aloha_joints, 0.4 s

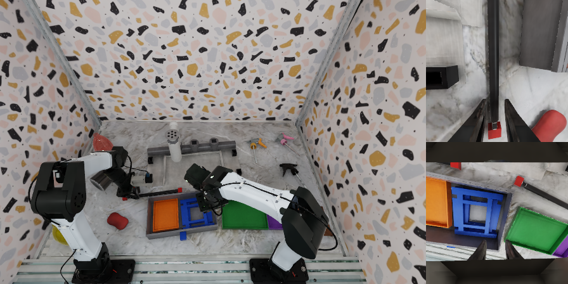R joints 53 93 69 -59 5 33, 201 -64 108, 15 5 -99, 32 -95 0, 33. L joints 1 108 63 -52 17 83, 289 255 22, -10 -30 -95, -98 -13 15, 28. Camera -128 -58 873, 64 -2 -77, -1 -100 1
[0.014, 1.877, 1.092, -0.905, 0.305, 1.443, 0.30, 0.918, 1.615, 1.209, -1.035, 0.086, 0.581, 0.36]

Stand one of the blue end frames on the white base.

[0.016, 1.900, 1.084, -0.909, 0.284, 1.452, 0.30, 0.966, 1.660, 1.243, -1.049, 0.121, 0.817, 0.36]
